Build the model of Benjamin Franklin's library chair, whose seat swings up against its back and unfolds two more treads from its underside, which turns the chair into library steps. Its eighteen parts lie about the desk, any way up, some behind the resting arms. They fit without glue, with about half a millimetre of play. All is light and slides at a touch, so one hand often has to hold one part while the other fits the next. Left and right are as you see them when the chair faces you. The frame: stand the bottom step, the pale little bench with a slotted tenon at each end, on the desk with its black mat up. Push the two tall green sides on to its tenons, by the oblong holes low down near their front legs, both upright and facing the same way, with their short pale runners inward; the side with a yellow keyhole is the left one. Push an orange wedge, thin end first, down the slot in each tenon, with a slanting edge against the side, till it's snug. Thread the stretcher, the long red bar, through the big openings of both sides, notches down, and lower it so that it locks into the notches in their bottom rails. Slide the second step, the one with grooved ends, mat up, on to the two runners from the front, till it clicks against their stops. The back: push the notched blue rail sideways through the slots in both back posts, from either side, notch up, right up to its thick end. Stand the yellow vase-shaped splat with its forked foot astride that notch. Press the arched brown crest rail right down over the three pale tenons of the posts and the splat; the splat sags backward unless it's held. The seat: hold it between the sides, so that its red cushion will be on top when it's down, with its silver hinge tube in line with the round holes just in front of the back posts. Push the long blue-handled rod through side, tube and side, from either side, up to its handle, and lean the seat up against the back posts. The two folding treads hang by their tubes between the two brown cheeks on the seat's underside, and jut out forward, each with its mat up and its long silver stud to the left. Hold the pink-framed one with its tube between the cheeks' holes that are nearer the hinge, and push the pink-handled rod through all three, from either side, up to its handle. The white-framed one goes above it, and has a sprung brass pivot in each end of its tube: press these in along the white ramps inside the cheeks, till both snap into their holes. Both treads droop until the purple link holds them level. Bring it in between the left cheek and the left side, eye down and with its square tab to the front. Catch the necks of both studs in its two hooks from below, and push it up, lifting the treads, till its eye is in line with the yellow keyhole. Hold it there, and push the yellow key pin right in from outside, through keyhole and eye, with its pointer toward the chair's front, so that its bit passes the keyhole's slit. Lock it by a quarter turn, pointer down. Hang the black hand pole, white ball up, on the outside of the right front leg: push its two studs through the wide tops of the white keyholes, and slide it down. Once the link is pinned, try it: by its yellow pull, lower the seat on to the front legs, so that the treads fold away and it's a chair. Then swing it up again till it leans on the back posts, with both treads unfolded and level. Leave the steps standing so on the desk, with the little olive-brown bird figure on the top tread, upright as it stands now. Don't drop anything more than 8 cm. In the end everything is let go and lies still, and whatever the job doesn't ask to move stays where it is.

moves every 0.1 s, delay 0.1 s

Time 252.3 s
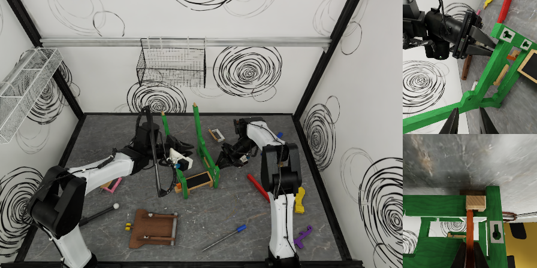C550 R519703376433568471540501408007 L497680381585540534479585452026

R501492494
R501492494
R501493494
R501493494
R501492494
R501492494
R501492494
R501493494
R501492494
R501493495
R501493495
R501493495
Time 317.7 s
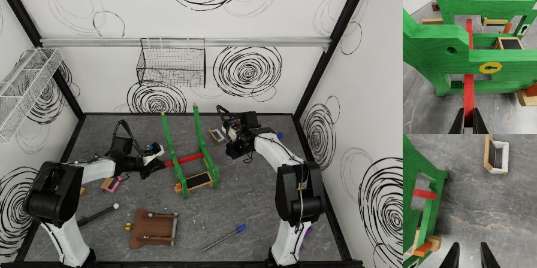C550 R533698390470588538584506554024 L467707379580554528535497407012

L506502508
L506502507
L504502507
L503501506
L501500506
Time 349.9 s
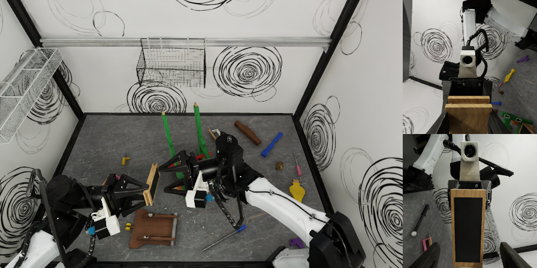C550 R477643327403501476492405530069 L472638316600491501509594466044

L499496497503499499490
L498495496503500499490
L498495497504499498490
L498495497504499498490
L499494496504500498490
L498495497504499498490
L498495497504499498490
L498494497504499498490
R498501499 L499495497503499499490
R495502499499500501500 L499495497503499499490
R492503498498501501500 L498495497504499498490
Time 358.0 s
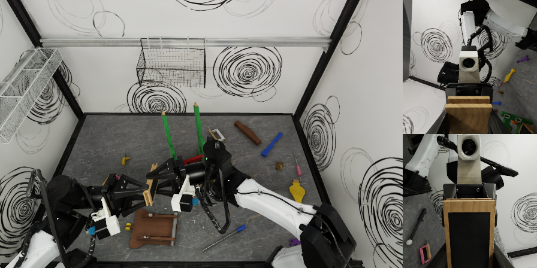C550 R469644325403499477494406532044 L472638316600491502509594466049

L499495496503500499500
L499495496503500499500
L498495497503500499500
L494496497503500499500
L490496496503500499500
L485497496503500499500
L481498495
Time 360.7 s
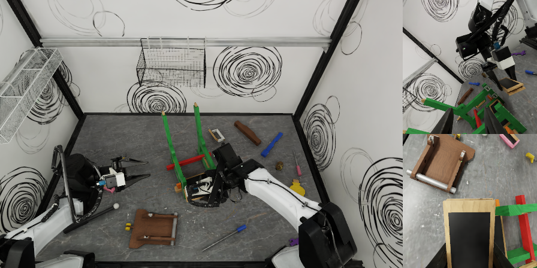C550 R504693341442581510473470591044 L464658347599498516514564424038

R518528494489498477490 L493551556473487501500
R516524494490497480490 L493554552474487502500
R516522493490497482490 L492558545474488502500
R515521493490496482490 L491560541475489503500
R511518498491496485490 L490559534477490503500
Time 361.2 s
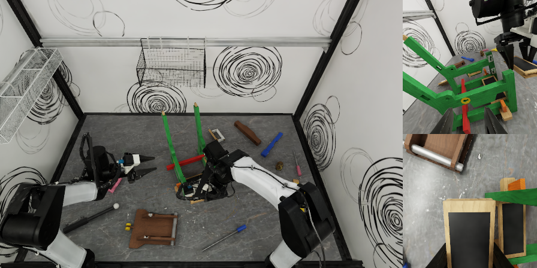C550 R508701343463593501469486594044 L463683367595511528525528407038

R508516503492496487490 L490557529479490503500
R505511506494496491490 L492551522483492503500
R504508506494496493490 L493546518485493503500
R505506501495497495490 L501533517490494502500
R506506495495497496490 L507523516494495502500
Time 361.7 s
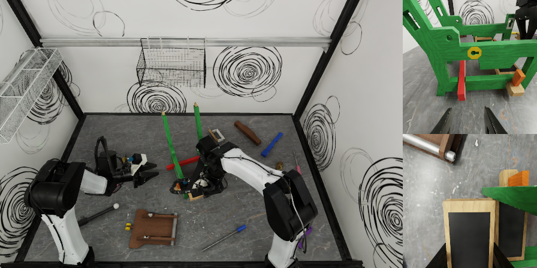C550 R507704348472596498466492594044 L460708375592524532533500406038

R508507491495497496490 L513511515499497501500
R508507491495497496490 L516502515503499500500
R507507491495497496490 L512496512505499500500
R507507491495497496490 L506494511505499500500
R507507491495497497490 L502493508505499500500
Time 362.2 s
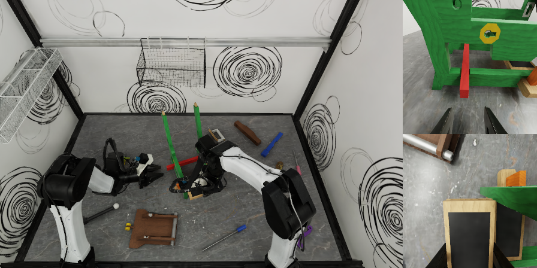C550 R507704349472596498466492594044 L464714377590528534536494407038

R507506492495497497490 L502494507505500500500
R507507491495497497490 L502494507505500500500
R506506491495497497490 L502493507505500500500
R507507491495497497490 L502493506505500500500
R507506491495497497490 L502493506505501499500
R507507491495497497490 L502493506505501499500
R507507491495497497490 L503493506505501499500
R507507491495497497490 L503494505505501500500
R507507491495498497490 L503494505505501500500
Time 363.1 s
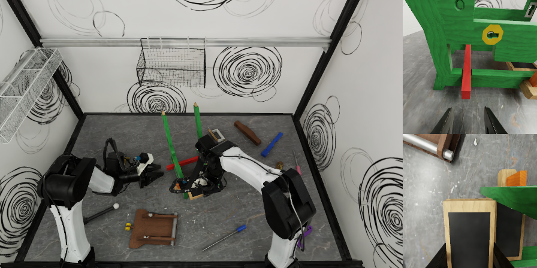C550 R507704349472596498466492594044 L464714378590528534537494407038

R507507491495498497490 L503494505505501500500
R506506492495498497490 L503494505505501500500
R506506492495498497490 L502494506505501500500
R505506493495498497490 L502494506505501500500
R505506494496498498490 L501495505504501500500
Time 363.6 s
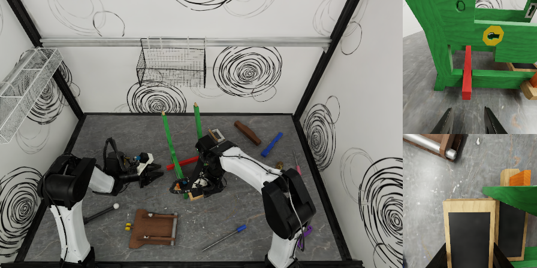C550 R507704348473596497465493593044 L464714378590528535537495407038

R504505494496498498490 L502496503504501500500
R504504495496499498490 L502496503504501500500
R504504495496499498490 L502497503503501500500
R504505495496499498490 L502497503503501500500
R504504495496499498490 L501497503503501500500
R504504495497499498490 L501497503503501500500
R504504495497499498490 L502497502503501500500
R504504495497499498490 L502497502503501500500
R504504495497499498490 L502497502503501500500
R504504495497499498490 L501497502503501500500
R503504496497499498490 L502497502503501500500
R503504496497499499490 L502497502503501500500
R502503498 L502497502503501500500
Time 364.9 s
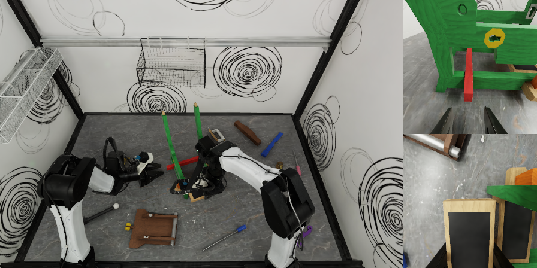C550 R508705347475597495464496593044 L464714379590527535537495407038

L501497502503501500500
L501497502503501500500
L501497502503501500500
L504497503503501500500
L507498504503501500500
L511500506503501501500
L513502506
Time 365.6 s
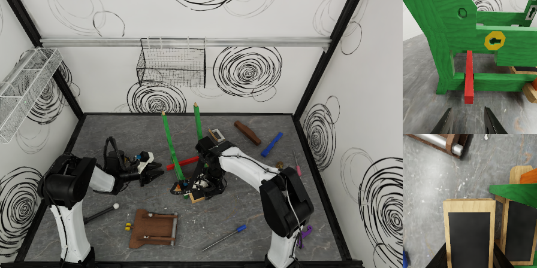C550 R509705347476597493463497593044 L465713379590527534537496407038

L513503507
L511502507
L508502506
L508501506
L508501506
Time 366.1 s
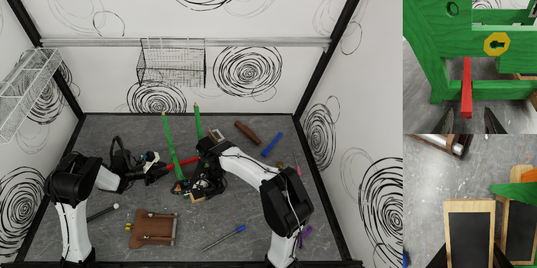C550 R509705347476597493463497593044 L469714381590528533535498407038

L507501506
L506501506
L505501505
L504500504
L502500503
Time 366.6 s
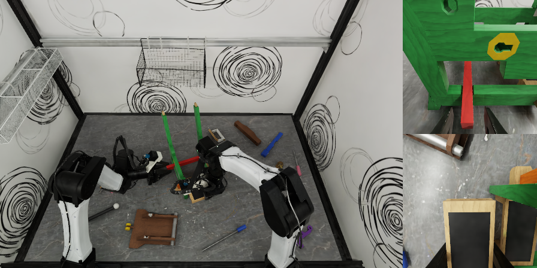C550 R508705347475597493463497593044 L472715382590528534536498407038

L501499503
L501499503
L501499503
L501499503
L501499503
L501499503
L501499502
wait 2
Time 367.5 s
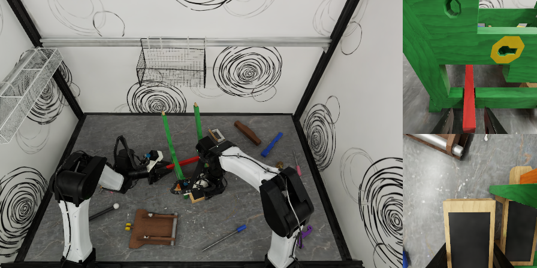C550 R508705347475597493463497593044 L472715383590527535536498407038

hold
L499501500501500500470
L500501500501500500470
L500501500500500500484
hold
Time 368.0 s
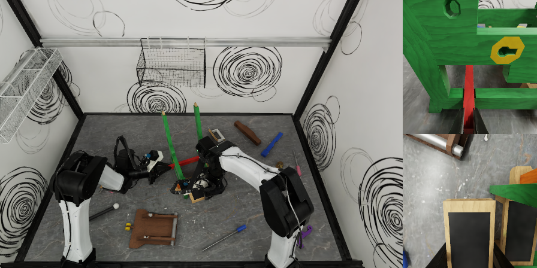C550 R508705347475597493463497593044 L472715383590527535536499407012

hold
hold
L499501499500500500505
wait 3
R500500500500501499490
R501500501501503499490
R501500501501505499490
R502500502501507498490
R502500502501507498490
R502500502502506498490
R502500502502505498490
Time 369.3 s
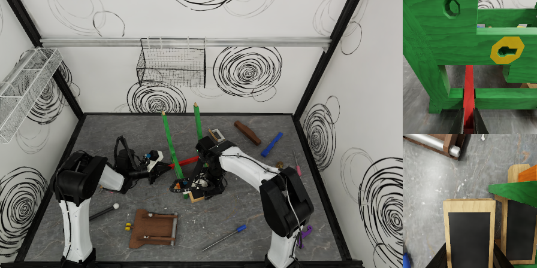C550 R508705347475597493467498595044 L472715383590527535536499407012

R502500502502503498490
R502500502502502498490
R502500501503502498490
R502500501503502499490
R502500501502501499490
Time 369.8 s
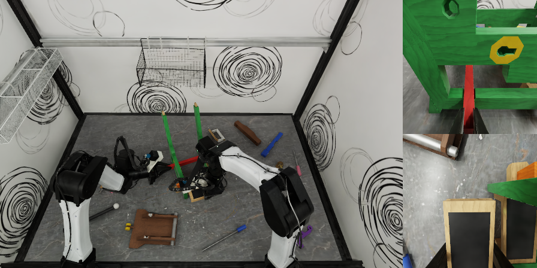C550 R508705347475597494469499595044 L472715383590527535536499407012

R502500501
R503500500
R502500500
R502500500
R502500500
R503500500
R503500500
R502500500
R502500500
R502500500
R502500500
R502500500
R502500500
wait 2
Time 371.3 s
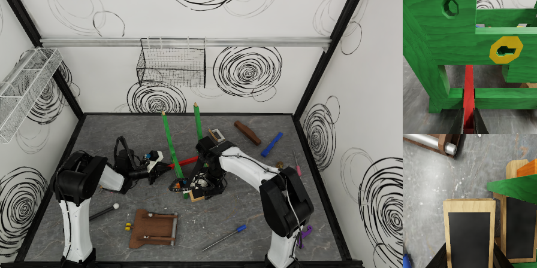C550 R509706347476597494470498595044 L472715383590526535536499407012

R500498500
R500497500
hold
hold
hold
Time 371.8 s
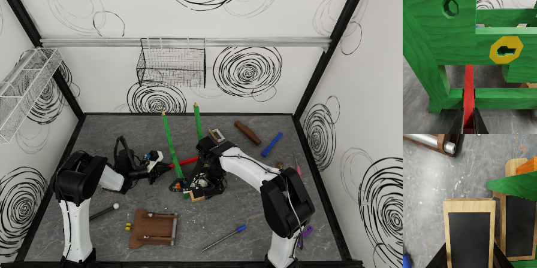C550 R509705347476597495470497595044 L472715383590526535536499407012

hold
R499499502
R498499504
R497499506
R496499508
R496499510
R496501511
R498505508
R500507505
R500507502
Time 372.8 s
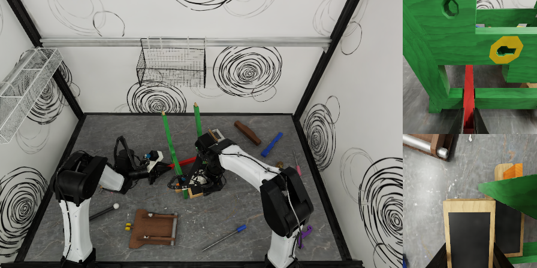C550 R507704350475597498470495595044 L472715383590526535536499407012

R498505501
R496506501
R495506500
R495505501
R497505502
R497505502
R497506501
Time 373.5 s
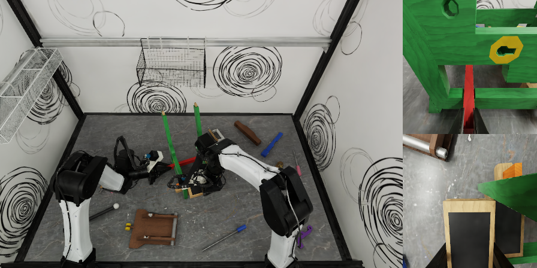C550 R507704350475597498471495596044 L472715383590527535536499407012

R497506501
R497506501
R497506501
R497506501
R497506501
R498505500
R499503499
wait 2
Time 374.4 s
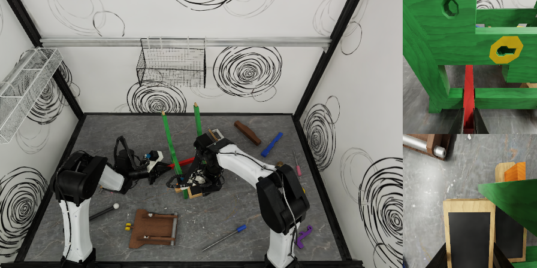C550 R507705351476597496471497596044 L472715383590527535536499407012

hold
R499499501500499500490
R498499501500497500490
R498500502500495500490
R498500502500494500490
R497501503500494500490
R497500503501495501490
R497501504501496501490
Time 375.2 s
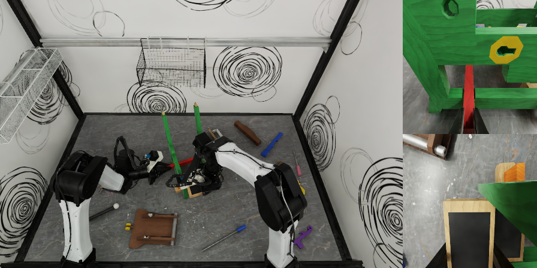C550 R507705351478597495469498595044 L472715383590527535536499407012

R497500505501496502490
R496500507501497502490
R496500508501497502490
R496500509501498502490
R496500511501498502490
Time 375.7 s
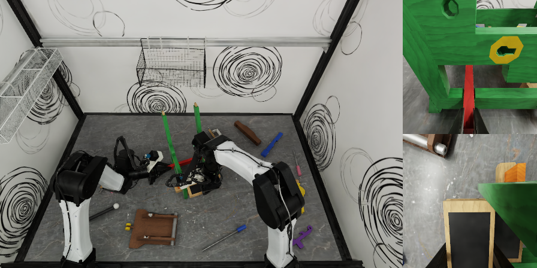C550 R507705352479598493467499594044 L472715383590526535536499407012

R495500509501498503490
R495500510501498503490
R495499511501498503490
R495499511501498503490
R494499512501498504490
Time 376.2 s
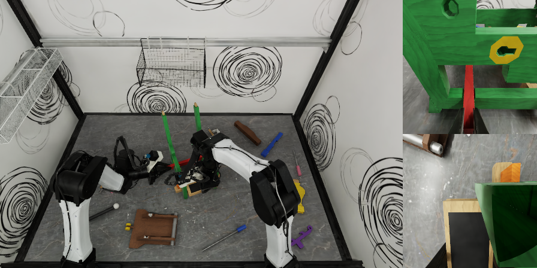C550 R506705354480598493466500594044 L472715383590526535536499407012

R494499512502498504490
R495499511502499504490
R495499511501499504490
R494499512501499504490
R495499512501499504490
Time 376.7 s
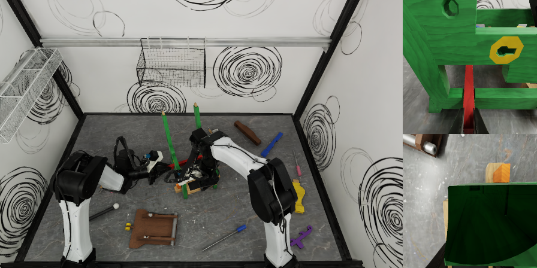C550 R505705356480598493465499594044 L472715383590526535536499407012

R496499508501499504490
R497499505501499503490
R497499504500499503490
R497499504500499503490
R497499504500499503490
R497499504501499504490
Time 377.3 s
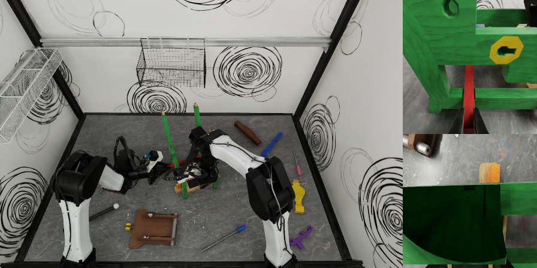C550 R504705358480598494465499594044 L472715383590526535536499407012

R497499504501499504490
R497499504501499504490
R498500504501499504490
R498500504501499503490
R498500503500499503490
R498500503500499503490
R498500504501499503490
R497499504501499504490
R497499504501499504490
R498500504501499504490
R498499504501499503490
R498499503500499503490
R498499503500499503490
R497499504501499504490
R497499504501499504490
R497499504501499504490
R498500504501499504490
R498499504501499503490
R498500503500499503490
R498500501
R498500502
R498499504
R497499506
R497499507
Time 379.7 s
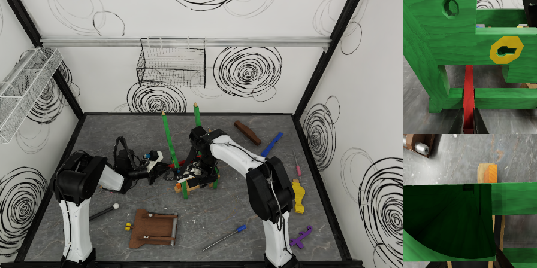C550 R504705359479598494465498594044 L472715383590526535536499407012

R497499508
R497500506
R497500506
R497500506
R497500506
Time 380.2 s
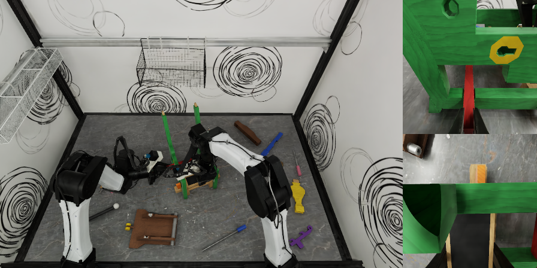C550 R503705361478597495465497593044 L472715383590526535536499407012

R498500504
R499500502
hold
hold
hold
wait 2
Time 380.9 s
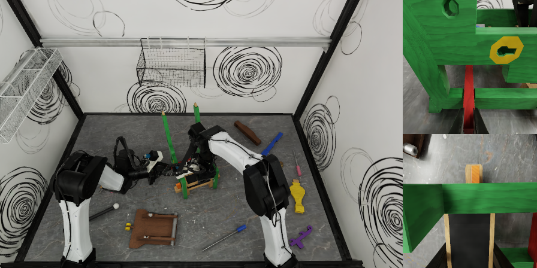C550 R502705363478597495465497593044 L472715383590526535536499407012

hold
hold
hold
hold
R500501501
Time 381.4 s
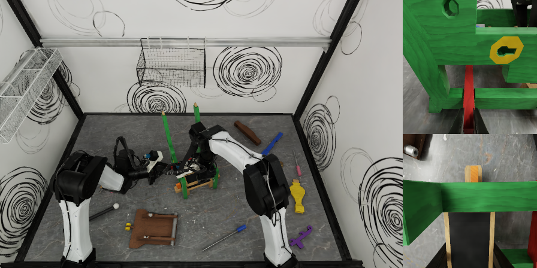C550 R502705363476597494464497593044 L472715383590526535536499407012

R499501503
R498501504
R498501505
R498500505
R498500506
R497500508
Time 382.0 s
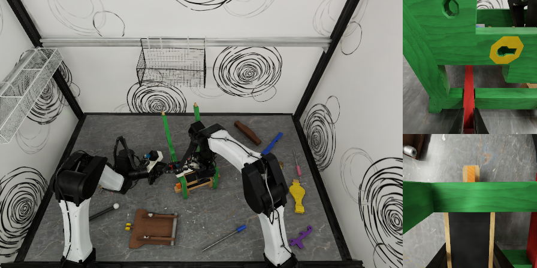C550 R502705364477597493464498593044 L472715383590526535536499407012

R497501508
R497501508
R497501509
R496502511
R496502512
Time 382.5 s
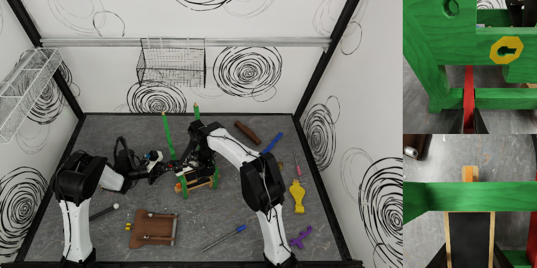C550 R501705364478597490464501593044 L472715382590526535536499407012

R496502512503500501490
R496502512504501501490
R496502512504501501490
R497502509504501501490
R498502506
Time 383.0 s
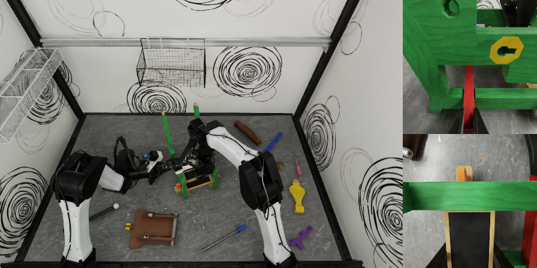C550 R501705367477597491464500593044 L472715382590526535536499407012

R498501505
R499501504
R499501504
R499501504
R499501504
R499502504
R499501504
R499501503
R500502502
R500501502
R500501502
R500501502
R500502502
R500502502
R500501502
R500502502
R500501502
R500501502
R500501502
R500502502
R500501502
R500501502
R500501502501500499514
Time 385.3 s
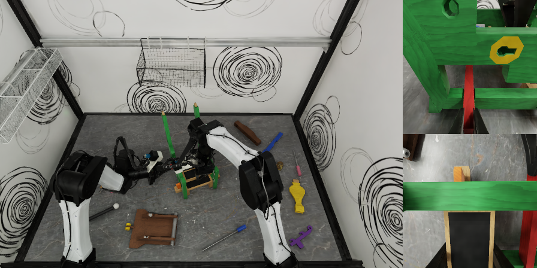C550 R500705367476597492464499593044 L472715382590526535536499407012

R500501502501500499513
R500501502501500499512
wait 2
R501502500
R500502503
R499502506
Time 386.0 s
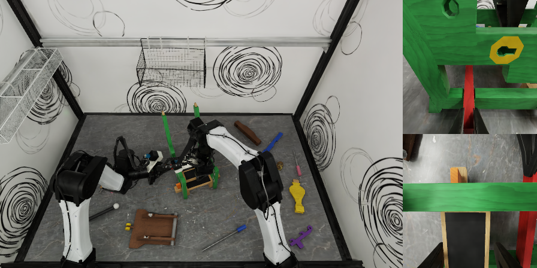C550 R500705368475597493464498593056 L472715382590526535536499407012

R498502508
R498502509501501499500
R497501511
R496501515503501501500
R495501517504500501500
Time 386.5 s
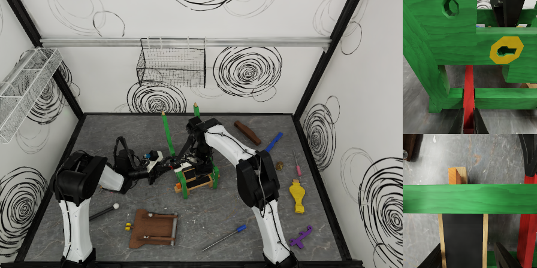C550 R500705369477597490464501593056 L472715383590527535536499407012

R495501518504501501500
R494500521506501502500 L501500499
R497499518506501502500 L502500497500501500500
R498499516505501502500 L503500496500502500500
R499499515505501501500 L503500496
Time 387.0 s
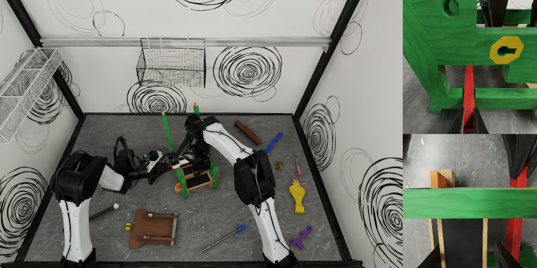C550 R497705373476597493464498593056 L472715383590527535536499407012

R498498518506501502500 L504500494500503500500
R497497522508501503500 L505500493500504499500
R495496526510501504500 L506499492500504499500
R495496526510501504500 L506499492500504499500
R494495530512502505500 L507500490500505499500
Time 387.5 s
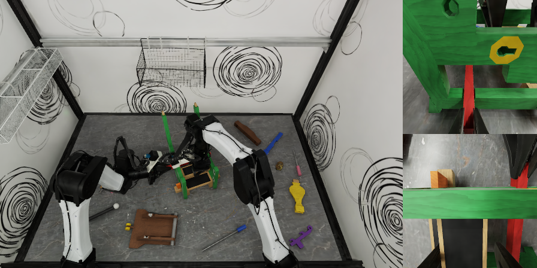C550 R497705373476597492464499593056 L472715383590527535536499407012

R493494533513502505500 L508500488500506499500
R492493536514502506500 L509500487499507499500
R491491539516502507500 L510500485499508498500
R493492535514502506500 L511500483499508498500
R492491536515502506500 L512500482499509498500
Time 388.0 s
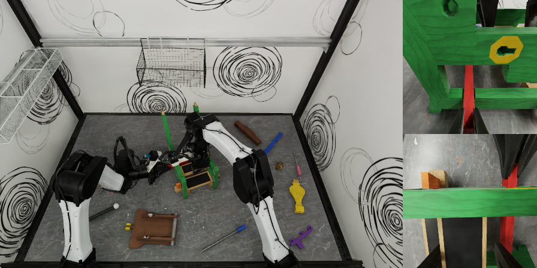C550 R496705375475597494464496593056 L472715383590527535537499407012

R491490539517502507500 L513500480499510498500
R490489541518502507500 L514500479499511497500
R489488544519502508500 L514500478499511497500
R489487545520502508500 L515500477499512497500
R489487545520502508500 L515500477499512497500
R489487545520502508500 L515500477499512497500
R489487545520502508500 L515500477499512497500
R489487545520502508500 L515500477499512497500
R489487545520502508500 L515500477499512497500
R489487545520502508500 L515500477499512497500
R489487545520502508500 L515500477499512497500
R489487545520502508500 L515500477499512497500
R489487545520502508500 L515500477499512497500
R489487545520502508500 L515500477499512497500
R492491535515502506500 L512500482499509498500
R495495527512501504500 L509499487499507498500
R495495526511501504500 L509499487499507498500
R497497520508501503500 L507499490499505499500
R499499514506501502500 L505499493500504499500
R500500510505501501500 L504499495500503499500
R501500509504501501500 L504499495
R502501506503501500500 L503499496500502499500
R503501503502500500500 L502499497
R504502501501500499500 L502499498500501500500
R505502498 L501500499
R506503495499500499500 L500499500500500500500
R506502495
R505497496
R505496496
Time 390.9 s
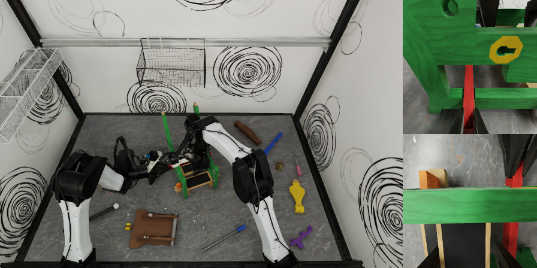C550 R497707375475597493464497593056 L472715383590527535537499407012

R505496496
R504494497
R503492498
R503492498
R503492498
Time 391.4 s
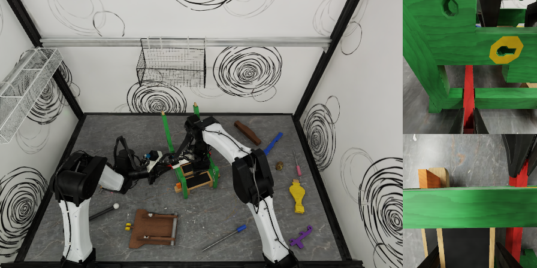C550 R497708374476597493464498593056 L472715383590527535537499407012

R503492498
R503492498
R503492498
R503491499
R503491500
R502493500
R502496500
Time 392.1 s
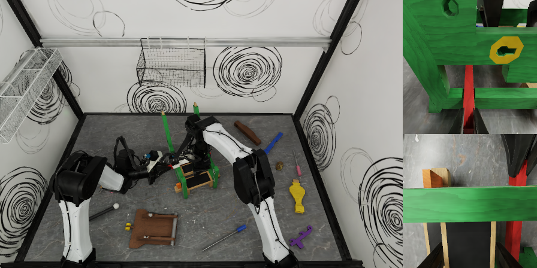C550 R497706374475597493464497593056 L472715383590527535537499407012

R502497499
R502498500
R502498499
R502498500
R502497500
R502497500
R502497500
R502497500
R502497500
R502497500
R501497500
R501498500
hold
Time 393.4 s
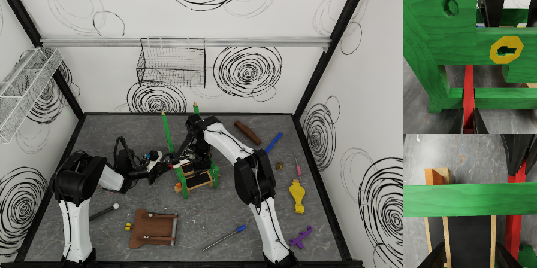C550 R498706374475597494464497593056 L472715383590527535537499407012

hold
hold
R500500500500500499514
R500500500500500499514
R500500500500500499508
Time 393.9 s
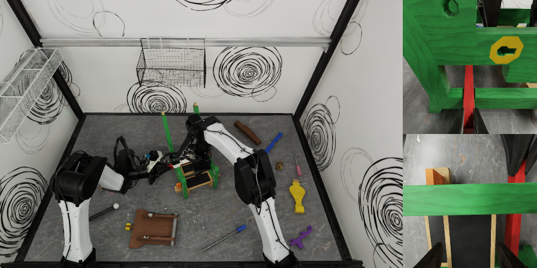C550 R498706374475597494464497593066 L472715383590527535537499407012

hold
hold
hold
R501493501
R502487501
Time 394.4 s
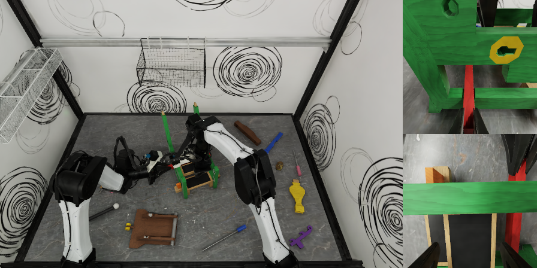C550 R498706374476597494464497593070 L472715383590527535537499407012

R504481502
R507481501
R508484500 L500498501
R508488499 L501496502
R511485497498506498500 L501495502
